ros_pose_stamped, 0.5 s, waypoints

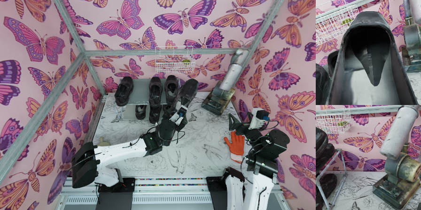R 233 -326 351, 99 10 -4, 9 -99 -3, 92. L 280 -38 327, 90 -43 -5, -43 -85 -31, 69. Camera -127 65 868, 64 0 -77, -1 -100 -1
right_pose: {position: {x: 0.2330, y: -0.3257, z: 0.3509}, orientation: {x: -0.720, y: -0.022, z: -0.692, w: 0.045}}
right_gripper: {position: 0.0923}
left_pose: {position: {x: 0.2800, y: -0.0378, z: 0.3265}, orientation: {x: 0.673, y: -0.272, z: 0.687, w: 0.045}}
left_gripper: {position: 0.0692}

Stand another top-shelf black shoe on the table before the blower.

right_pose: {position: {x: 0.2330, y: -0.3256, z: 0.3508}, orientation: {x: -0.720, y: -0.022, z: -0.692, w: 0.045}}
right_gripper: {position: 0.0924}
left_pose: {position: {x: 0.2890, y: -0.1808, z: 0.2005}, orientation: {x: 0.681, y: -0.312, z: 0.603, w: 0.275}}
left_gripper: {position: 0.0280}
